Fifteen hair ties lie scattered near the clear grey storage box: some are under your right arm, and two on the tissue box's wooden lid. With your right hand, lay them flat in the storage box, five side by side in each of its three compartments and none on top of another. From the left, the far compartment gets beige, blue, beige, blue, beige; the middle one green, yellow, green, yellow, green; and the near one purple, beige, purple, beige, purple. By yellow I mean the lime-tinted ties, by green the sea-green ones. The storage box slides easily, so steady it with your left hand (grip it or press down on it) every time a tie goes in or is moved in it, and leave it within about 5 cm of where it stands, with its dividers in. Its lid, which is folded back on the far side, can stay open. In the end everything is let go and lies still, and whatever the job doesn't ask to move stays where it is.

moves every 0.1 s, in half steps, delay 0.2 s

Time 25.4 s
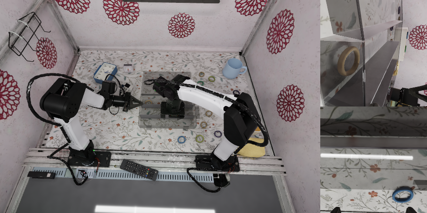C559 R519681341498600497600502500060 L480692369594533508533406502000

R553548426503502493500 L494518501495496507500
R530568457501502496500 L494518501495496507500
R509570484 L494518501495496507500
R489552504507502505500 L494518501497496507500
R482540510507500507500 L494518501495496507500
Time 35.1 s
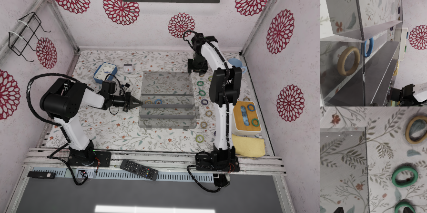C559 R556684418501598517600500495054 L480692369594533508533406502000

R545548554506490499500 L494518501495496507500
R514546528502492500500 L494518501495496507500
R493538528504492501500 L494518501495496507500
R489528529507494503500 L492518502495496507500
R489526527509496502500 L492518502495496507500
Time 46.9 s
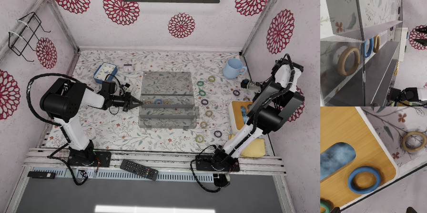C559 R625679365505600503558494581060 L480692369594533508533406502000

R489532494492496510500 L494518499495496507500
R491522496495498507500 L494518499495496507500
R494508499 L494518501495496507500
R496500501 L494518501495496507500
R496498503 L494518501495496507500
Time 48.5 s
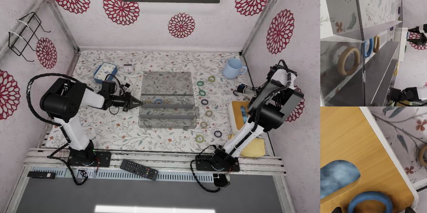C559 R623689364500600500557500582056 L480692369594533508533406502000

R493524497496500503486 L494518499495496507500
R488522492494500503490 L494518501495496507500
R488490492494500503490 L494518499495496507500
R488456492494500503490 L494518501495496507500
R460428496493504505490 L492518502495496507500
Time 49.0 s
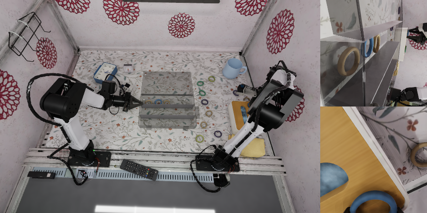C559 R625690366502600503557497582038 L480692369594533508533406502000

R437404502496510503490 L492518502495496507500
R385420508498524500490 L494518501495496507500
R346438506498536500490 L494518499495496507500
R326458506498552500490 L494518499495496507500
R325478502498566502490 L494518501495496507500
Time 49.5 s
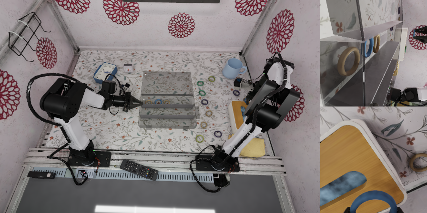C559 R614680368501600500558499581038 L480692369594533508533406502000

R331490503498578502490 L494518499495496507500
R336490506500586500490 L494518501495496507500
R337486510502590500490 L492518502495496507500
R337486512504592499490 L494518501495496507500
R338486514504590499490 L494518499495496507500
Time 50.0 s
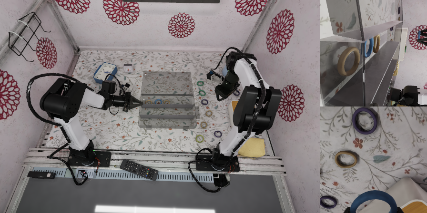C559 R573678371501600498581501558038 L480692369594533508533406502000

R337484522504588499490 L494518499495496507500
R341490529504582499490 L494518501495496507500
R345496529502576498490 L494518501495496507500
R381516526502564498490 L494518499495496507500
R411532526502550498490 L492518502495496507500
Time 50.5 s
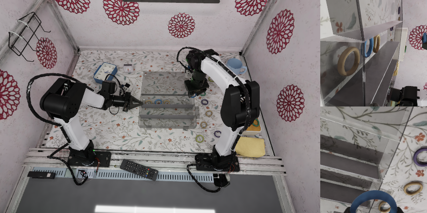C559 R542677374500600499597500525038 L480692369594533508533406502000

R457540521502536498490 L492518502495496507500
R479538529506526499490 L494518501495496507500
R488530531510516500490 L494518499495496507500
R493532528508510500490 L494518499497496507500
R496528521506506499490 L494518499495496507500
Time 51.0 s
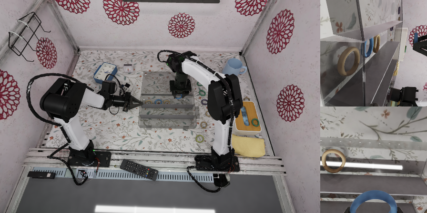C559 R528684376501600496600499504038 L480692369594533508533406502000

R499520516506506499490 L494518499495496507500
R500510512506506499490 L494518501495496507500
R500504512506504499490 L494518501495496507500
R500500512504504499490 L494518501495496507500
R500500510504504497490 L492518502495496507500
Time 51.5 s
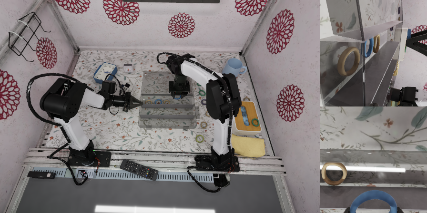C559 R527688378500600497600500502038 L480692369594533508533406502000

R502500510 L492518502495496507500
R502500510 L494518501495496507500
R502498508 L494518499495496507500
R502496508 L494518499495496507500
R499496506 L494518499495496507500
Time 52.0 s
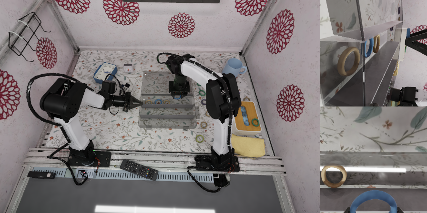C559 R527688378500600498600500500038 L480692369594533508533406502000

R499496504 L494518501497496507500
L494518499495496507500
L492518502495496507500
L494518499495496507500
L494518501495496507500
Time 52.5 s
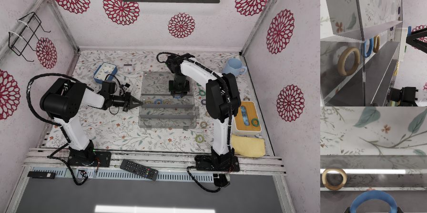C559 R527688379501600499600499499038 L480692369594533508533406502000

R500522492 L494518499495496507500
R499544486 L492518502495496507500
R501568484 L494518501495496507500
R499578484 L494518499495496507500
R495564495 L494518499495496507500
R494554501 L494518501495496507500
R496540501 L494518501495496507500
R498532498 L494518499495496507500
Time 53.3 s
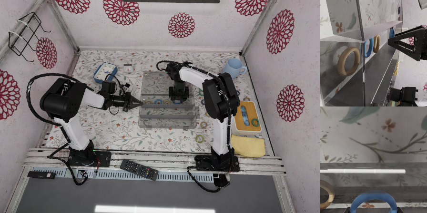C559 R528699377502600498600498499038 L480692369594533508533406502000

R499524494502498502514 L492518502495496507500
R500520492500498500509 L492518502495496507500
R500514490498498500505 L494518499495496507500
R500506492 L494518499495496507500
R502476489 L494518499495496507500
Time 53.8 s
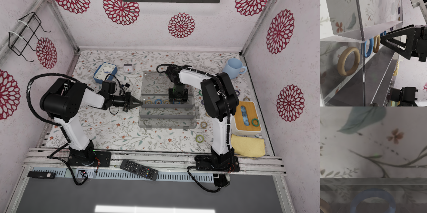C559 R527703378501600500600499499046 L480692369594533508533406502000

R502446489 L494518501495496507500
R519414484498498500512 L494518499495496507500
R539390480500498500512 L494518501497496507500
R586402461500500500507 L492518502495496507500
R626420449 L494518501495496507500
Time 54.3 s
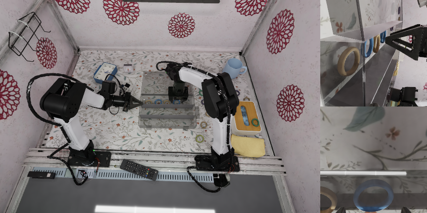C559 R527697378501600499600499500054 L480692369594533508533406502000

R657454437 L494518501495496507500
R667482426496494499500 L494518499495496507500
R654500433496490499500 L492518502495496507500
R641508442498486500500 L494518501495496507500
R598526460502484502500 L494518499495496507500
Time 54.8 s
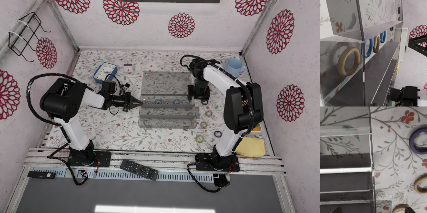C559 R553686369501600499600499493057 L480692369594533508533406502000

R562544475504484501500 L494518499495496507500
R525548491506484501500 L492518502495496507500
R507544503507486503500 L494518499495496507500
R502538508509490502500 L494518499495496507500
R501542506504494501500 L494518499495496507500
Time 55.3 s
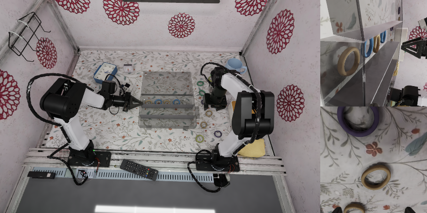C559 R570693362501600497600499496057 L480692369594533508533406502000

R502534500 L494518501495496507500
R502522498 L494518499495496507500
R501510496 L494518501495496507500
R501508494 L492518502495496507500
R500508490 L492518502495496507500
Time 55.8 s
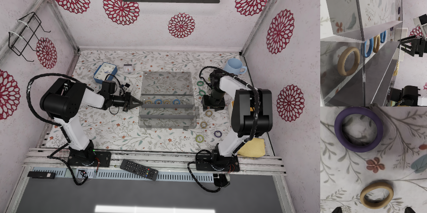C559 R571698364501600499600499498057 L480692369594533508533406502000

R500506490 L494518499495496507500
R501502494 L494518499495496507500
L494518499495496507500
R500496500 L494518499495496507500
R500496500 L494518499497496507500
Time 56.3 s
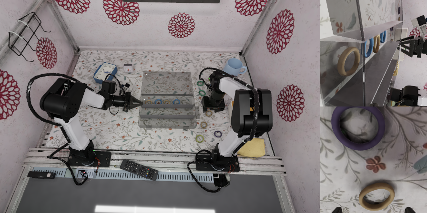C559 R571699363501600498600499500057 L480692369594533508533406502000

R498496500 L494518499495496507500
R498496500 L492518502495496507500
R498496500 L492518502495496507500
L494518499495496507500
L494518499495496507500
L494518499495496507500
L494518499495496507500
L494518499495496507500
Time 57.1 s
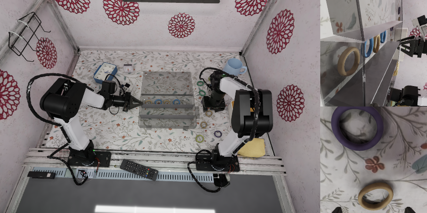C559 R571699363501600499600499500057 L480692369594533508533406502000

L494518499495496507500
R503514504 L492518502495496507500
R505526507 L494518499495496507500
R504534507 L494518499495496507500
R504540507 L494518499495496507500
R503546506498498500494 L492518502495496507500
R503550504498498500494 L492518502495496507500
R501540504498500500471 L494518499495496507500
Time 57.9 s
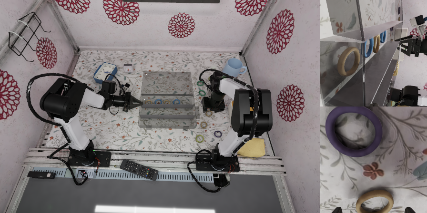C559 R571702364501600500600499499056 L480692369594533508533406502000

R501528506500500500474 L494518499495496507500
R501520504498500500486 L494518499495496507500
R500520502498500500490 L494518499495496507500
R500490502498500500490 L494518499495496507500
R500460502498500500490 L494518499495496507500
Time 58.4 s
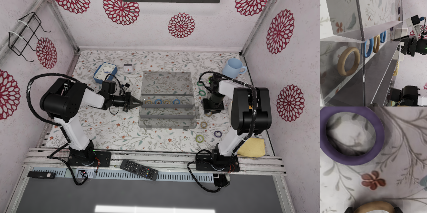C559 R571705364501600500600499499036 L480692369594533508533406502000

R501412504 L492518502495496507500
R502366508499500496490 L492518502495496507500
R482356512501498494490 L494518499495496507500
R462370503498498490490 L494518499495496507500
R421418501489500488490 L494518499495496507500
R390452509487502484490 L494518499495496507500
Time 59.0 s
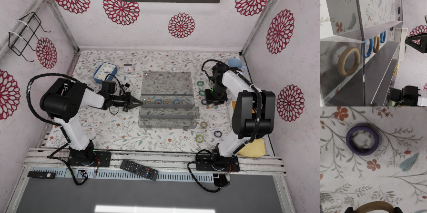C559 R569684369502600505600498500036 L480692369594533508533406502000

R376482524488506482490 L494518499495496507500
R378502532490510482490 L494518499495496507500
R412516528493514485490 L492518500495496507500
R440524526496514489490 L494518499495496507500
R475530517498512490490 L494518499495496507500
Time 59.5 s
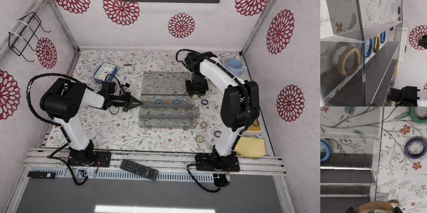C559 R545679375508600501600492506036 L480692369594533508533406502000

R493532514498510492490 L494518499495496507500
R496532513501506494490 L492518502495496507500
R494536513501504496490 L492518502497496507500
R498532509499502494490 L494518499495496507500
R499526504499502494490 L494518499495496507500
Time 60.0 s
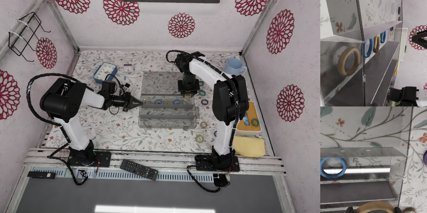C559 R540684378510599500599490501036 L480692369594533509533406502000

R499516504 L494518499495496507500
R500510502 L494518499495496507500
R500510500 L494518499495496507500
R500510500 L494518499495496507500
R500508498 L492518500495496507500
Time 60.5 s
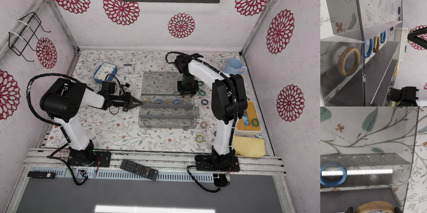C559 R540687379510599500599490500036 L480692369594533509533406502000

R500506500 L494518499495496507500
L494518499495496507500
L494518499495496507500
L492518500495496507500
L492518500495496507500
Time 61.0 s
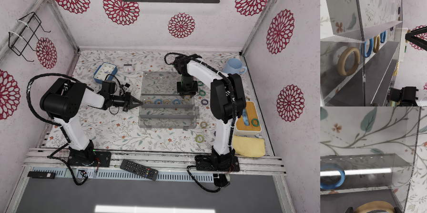C559 R540688379513599499599487500036 L480692369594533509533406502000

L494518499495496507500
R500520500 L494518499495496507500
R504542501 L494518499495496507500
R506562501 L494518499495496507500
R508572500 L494518499495496507500
R507560507 L494518499497496507500
R506546511 L492518500495496507500
R502532512507498503490 L492518500495496507500
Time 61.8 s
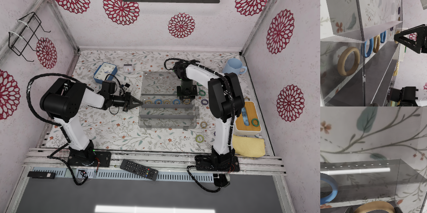C559 R541697377514599497599486500036 L480692369594533509533406502000

R504528507 L494518499495496507500
R505520505502498502514 L494518499495496507500
R505514505500498502508 L494518499497496507500
R505506503500498500505 L494518499495496507500
R502504502 L494518499495496507500
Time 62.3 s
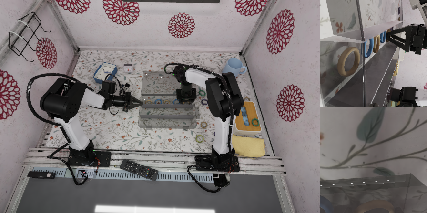C559 R541702378513599499599487500042 L480692369594533509533406502000

R500474500 L494518499495496507500
R496444501 L492518500495496507500
R509412513501500504514 L492518502495496507500
R523392524501500506514 L494518499495496507500
R567408540500500510508 L494518499495496507500
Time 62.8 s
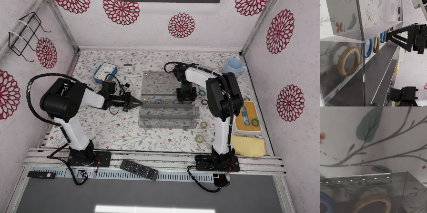C559 R540698379514599499599486500050 L480692369594533509533406502000

R607426554499500515500 L494518499495496507500
R627462563498498519500 L494518499495496507500
R623488565496492521500 L494518499495496507500
R579526552495486517500 L494518499495496507500
R543552534495484515500 L492518500495496507500
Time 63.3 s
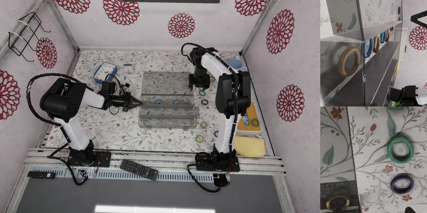C559 R558686391508600501599492493058 L480692369594533509533406502000

R507550517496484511500 L492518500495496507500
R493542516502488510500 L494518499495496507500
R494538511502492508500 L494518499495496507500
R496542509502494508500 L494518499495496507500
R496532509501496506500 L494518499495496507500
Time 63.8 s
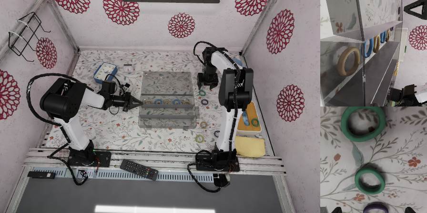C559 R567694397504600499600496497058 L480692370594533509533406502000

R497520505501496506500 L494518499495496507500
R497510505501498506500 L494518499497496507500
R498506500501498506500 L492518502495496507500
R498506498501498506500 L492518500495496507500
R498506498499498506500 L494518499495496507500
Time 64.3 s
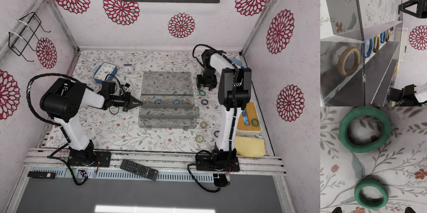C559 R567698398504600499600496498058 L480692370594533509533406502000

L494518499495496507500
L494518499495496507500
L494518499495496507500
L494518499495496507500
L494518499495496507500
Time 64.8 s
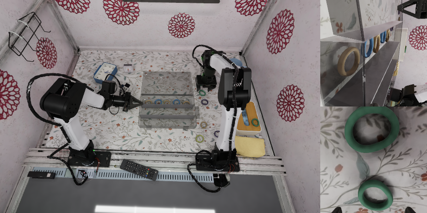C559 R566698398501600499600499500058 L480692370594533509533406502000

L492518500495496507500
L492518500495496507500
L494518499495496507500
L494518499495496507500
R501512504 L494518499495496507500
R502526508 L494518499495496507500
R502536508 L494518499495496507500
R503538504 L494518499495496507500
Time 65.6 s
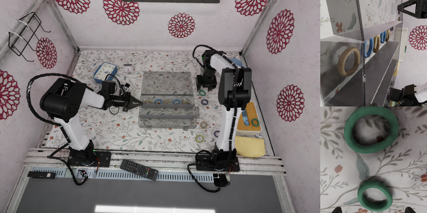C559 R566699398501600499600499500058 L480692370594533509533406502000

R502540500500500500491 L494518499495496507500
R502542500500500500491 L492518500495496507500
R500532500502500500470 L492518500495496507500
R500524500500500500474 L494518499495496507500
R499524496498500500486 L494518499495496507500
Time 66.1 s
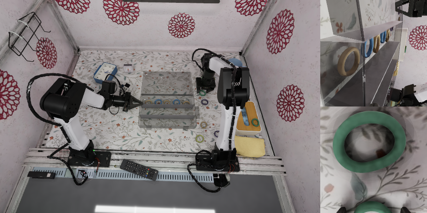C559 R566705399501600499600499500044 L480692370594533509533406502000

R499522494498500500488 L494518499497496507500
R499488494498500500488 L492518500495496507500
R499456494498500500488 L494518499495496507500
R497404494 L494518499495496507500
R495354497 L494518499495496507500
R470346483501500504490 L494518499495496507500
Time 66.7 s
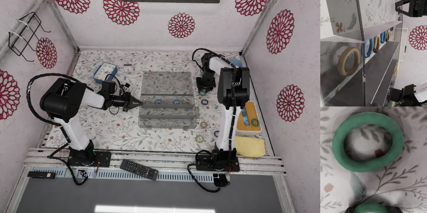C559 R566703399501600499600499499036 L480692370594533509533406502000

R444360456 L494518499495496507500
R401402420495500507490 L494518499495496507500
R359434404495500507490 L492518500495496507500
R337460398496500511490 L492518500495496507500
R336472402498506511490 L494518499495496507500
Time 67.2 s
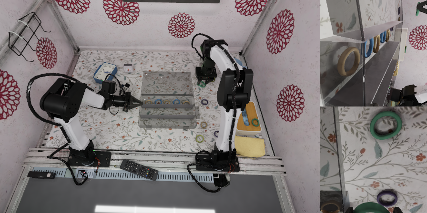C559 R558683397499600500600501501036 L480692370594533509533406502000

R344478411500510512490 L494518499495496507500
R347478418504514511490 L494518499495496507500
R346478422507514513490 L494518499495496507500
R344476423507514513490 L494518499495496507500
R348476424507514513490 L492518500495496507500
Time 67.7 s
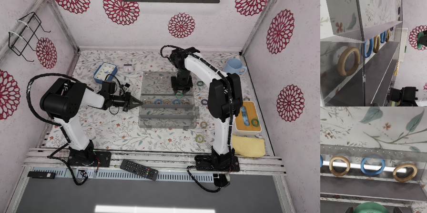C559 R525681378495600496600505506036 L480692370594533509533406502000

R351476425505514513490 L492518500495496507500
R373488447506514511490 L494518499495496507500
R393506466504514509490 L494518499495496507500
R436530488501514504490 L494518499495496507500
R464538503500512502490 L494518499495496507500
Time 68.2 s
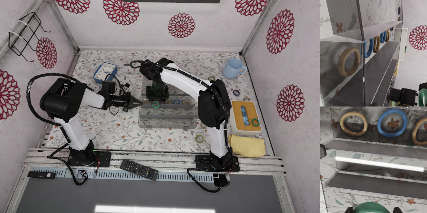C559 R496680362489599498599511506036 L480692370594533509533406502000

R478532512503510504490 L494518499495496507500
R482532512505508503490 L494518499497496507500
R489526506502506502490 L492518500495496507500
R494520503 L492518500495496507500
R496510501 L494518499495496507500
